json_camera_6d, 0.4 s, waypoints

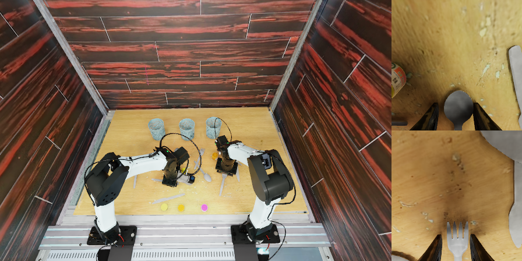R 153 226 925, 1 62 79, 95 23 -20, 34. L -116 264 899, 1 62 78, -19 77 -61, 42. Camera 881, -1 -62 -78
{"right": {"position": [0.153, 0.226, 0.925], "rotation": [0.305, -0.752, 0.585, 0.952, 0.233, -0.198], "gripper": 0.034}, "left": {"position": [-0.116, 0.264, 0.899], "rotation": [0.982, 0.142, -0.125, -0.189, 0.772, -0.607], "gripper": 0.042}}

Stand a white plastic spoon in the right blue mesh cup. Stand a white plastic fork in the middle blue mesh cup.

{"right": {"position": [0.156, 0.235, 0.923], "rotation": [0.299, -0.744, 0.597, 0.954, 0.220, -0.203], "gripper": 0.021}, "left": {"position": [-0.121, 0.270, 0.900], "rotation": [0.982, 0.146, -0.121, -0.190, 0.766, -0.615], "gripper": 0.028}}
